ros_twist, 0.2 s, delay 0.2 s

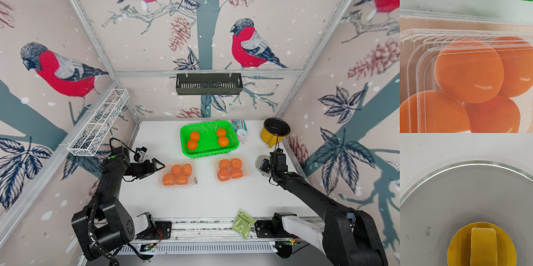R 306 -351 67, 62 -28 -74, -44 -90 -3, 55. L 255 291 139, 32 -60 -73, 4 -76 65, 93. Camera -50 58 804, 64 0 -77, -1 -100 -1

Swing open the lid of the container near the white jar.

right_twist: {linear: {x: -0.021, y: 0.260, z: 0.069}, angular: {x: 0.46, y: 0.15, z: 0.48}}
right_gripper: {position: 0.070}
left_twist: {linear: {x: 0.000, y: 0.000, z: 0.000}, angular: {x: 0.00, y: 0.00, z: 0.00}}
left_gripper: {position: 0.093}
